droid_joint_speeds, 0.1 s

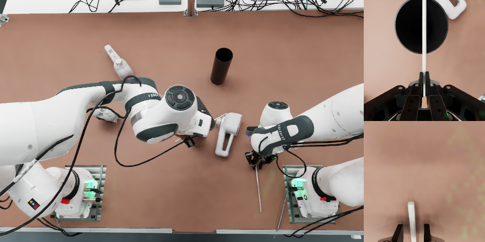R joints 21 7 33 -166 41 146 15, 72 -295 16, -52 0 -86, 0 -100 0, 26. L joints -43 -2 -27 -131 -3 129 -8, 167 42 224, -2 -2 -100, -87 -48 2, 5. Camera -41 36 1041, 32 1 -95, -1 -100 -2

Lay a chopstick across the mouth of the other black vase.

[0.01, 0.01, -0.02, 0.03, -0.10, -0.06, 0.07, 1.00, 0.00, -0.02, 0.00, 0.01, 0.00, -0.02, 0.01, 0.52]
